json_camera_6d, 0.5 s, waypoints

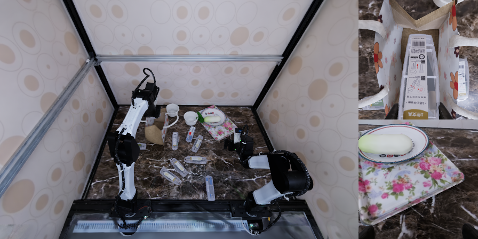R 342 127 967, -6 -35 93, 100 -5 4, 95. L -154 -22 895, 2 34 94, 99 9 -5, 37. Camera 892, 1 -64 -77
{"right": {"position": [0.342, 0.127, 0.967], "rotation": [-0.029, -0.935, -0.353, 0.998, -0.048, 0.045], "gripper": 0.095}, "left": {"position": [-0.154, -0.022, 0.895], "rotation": [0.107, -0.934, 0.341, 0.994, 0.094, -0.053], "gripper": 0.037}}

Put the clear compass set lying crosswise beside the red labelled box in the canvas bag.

{"right": {"position": [0.342, 0.127, 0.967], "rotation": [-0.029, -0.935, -0.353, 0.998, -0.048, 0.045], "gripper": 0.095}, "left": {"position": [-0.151, 0.011, 0.956], "rotation": [0.126, -0.881, 0.456, 0.992, 0.108, -0.066], "gripper": 0.024}}
